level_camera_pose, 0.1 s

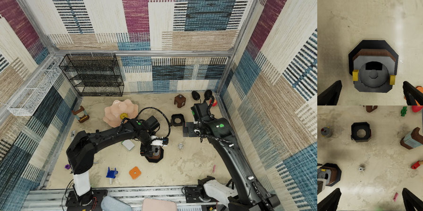R 173 635 376, -1 86 52, 100 0 3, 93. L -49 815 361, 26 97 -1, -10 2 -100, 93. Camera 893, -1 77 64, 100 1 0
R543659344499586552600500503093 L488704340526597499490502400093

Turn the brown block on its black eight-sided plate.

R543659344499586551600500503093 L487704340525597498490500400093
